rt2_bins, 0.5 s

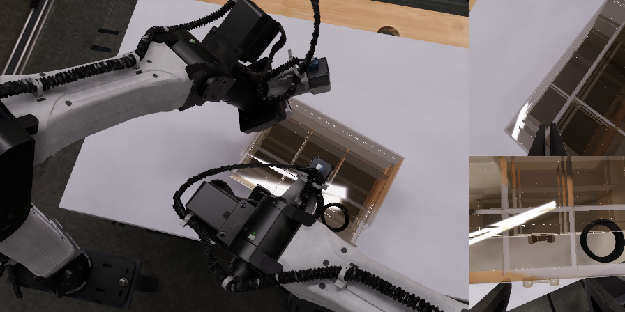R 145 -99 92, 43 -21 -88, -40 -92 3, 77. L 313 -63 119, 19 -60 -78, -96 -30 -1, 5. Camera 14 -40 709, 33 7 -94, 20 -98 0

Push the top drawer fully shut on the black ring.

0 142 121 128 122 112 129 44 128 128 128 128 128 128 238
